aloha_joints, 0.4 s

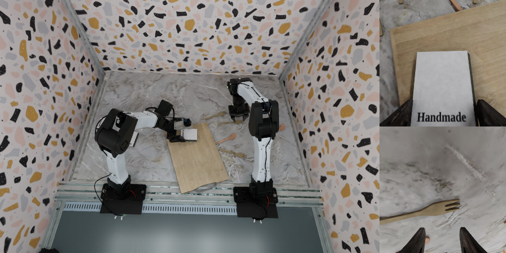R joints 11 131 108 -79 11 11, 390 -262 40, -17 -22 -96, 4 -98 21, 44. L joints -26 109 57 -16 39 55, 295 37 34, -1 -70 -72, -100 0 1, 71. Camera -190 14 960, 50 -1 -87, 2 -100 2
[-0.457, 1.895, 1.001, -0.287, 0.676, 0.961, 0.78, 0.190, 2.288, 1.878, -1.379, 0.184, 0.187, 0.48]

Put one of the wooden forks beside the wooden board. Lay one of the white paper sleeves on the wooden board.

[-0.457, 1.895, 1.001, -0.282, 0.682, 0.962, 0.67, 0.086, 2.203, 1.856, -1.364, -0.071, -0.644, 0.48]
